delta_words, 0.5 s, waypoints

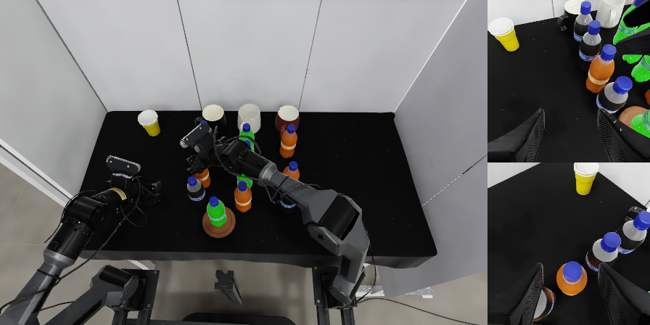R -150 699 461, -56 68 47, 64 0 77, 52. L -277 688 361, 22 70 68, 95 0 -31, 51. Camera 912, -2 85 52, 100 2 0

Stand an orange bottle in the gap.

R down 19 tipnear 2 tipright 2 open 1 L right 0 open 1
